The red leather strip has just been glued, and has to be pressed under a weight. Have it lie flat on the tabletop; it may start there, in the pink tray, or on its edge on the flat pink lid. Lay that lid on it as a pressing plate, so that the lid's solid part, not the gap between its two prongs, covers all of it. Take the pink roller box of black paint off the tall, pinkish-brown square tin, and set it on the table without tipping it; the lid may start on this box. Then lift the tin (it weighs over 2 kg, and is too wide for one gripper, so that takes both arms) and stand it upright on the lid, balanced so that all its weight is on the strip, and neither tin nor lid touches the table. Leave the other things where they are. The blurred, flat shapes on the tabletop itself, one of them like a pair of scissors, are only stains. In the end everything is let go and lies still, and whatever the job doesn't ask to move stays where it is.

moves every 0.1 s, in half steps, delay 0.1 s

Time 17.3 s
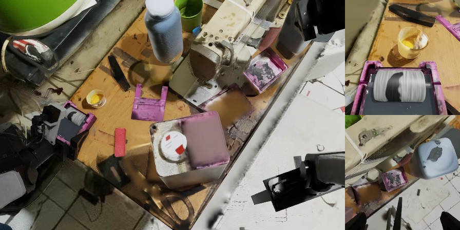C572 R560643342485589544595501530092 L422710309542557570586500449089

L504504501
L502498504
L502496504
L502496504
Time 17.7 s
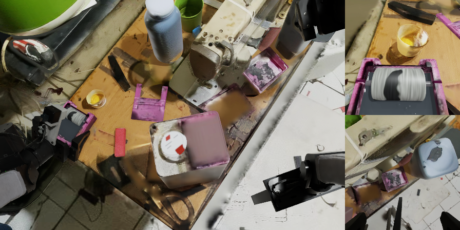C572 R560643342485589544595501530092 L422712309542558570586499449092

R495502495500494502500 L502492504
R489502491501490504500 L502488504
R475506479503476510500 L501480504
R462508469504464514500 L501472504
R452506460507452519500 L501462504
R449496460513448521500 L502452504
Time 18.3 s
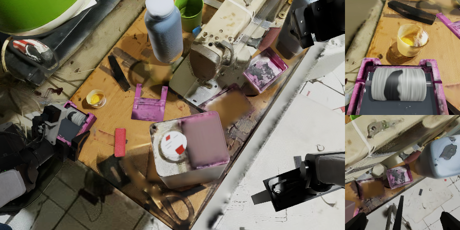C572 R557645339478589540592505539092 L422711308543559569586498449092

R444498459513446523500 L500436500
R442498459513444525500 L499428496
R443498461513442527500 L500418486
R442500459515442526500 L501414478502500500500
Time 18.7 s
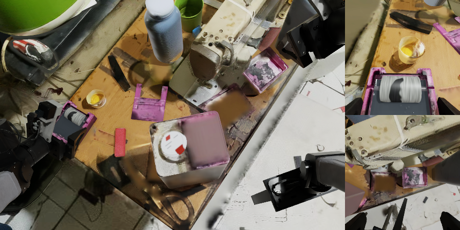C572 R551647332461585534579512560092 L422704309542558570586499449092

R442500457513442527500 L521422459504496499500
R442498455516444528500 L542432446506494499500
R453492466513456523500 L540460451504494498500
R457494465511460523500 L552486451500490498500
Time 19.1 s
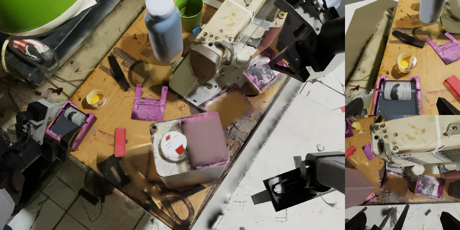C572 R544649327445580525560517578092 L424690305541553575586505450092

R459492465511462521500 L557498454498484498500
R458498459509462521500 L565494453500482500500
R458498455509460523500 L560478464508478501500
R453498452507456523500 L555476473508476501500
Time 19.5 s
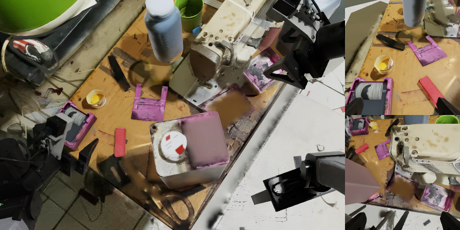C572 R540650325436575518546518587092 L436688297542551575586505449092

R455496451507458523500 L548484478506474501500
R453498448505456524500 L542480483508472499500
R453502446503454526500 L540480483510470497500
R457500449503460524500 L527482487510472497500
